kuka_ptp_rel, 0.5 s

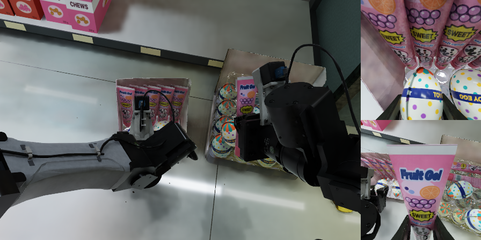R joints 43 55 56 -46 20 25, 244 -163 235, 71 21 -67, 20 -98 -8, 28. L joints -58 109 63 -21 -43 -51, 305 34 54, 73 11 -68, 7 -99 -8, 49. Camera -29 11 700, 51 -10 -86, -4 -99 10

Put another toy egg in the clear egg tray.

R: PTP_REL {A1 6.02, A2 3.27, A3 -1.63, A4 5.71, A5 5.54, A6 4.45}
R: GRIP(23.1)
L: PTP_REL {A1 -1.73, A2 -19.84, A3 -13.68, A4 3.12, A5 4.74, A6 12.03}
L: GRIP(42.4)
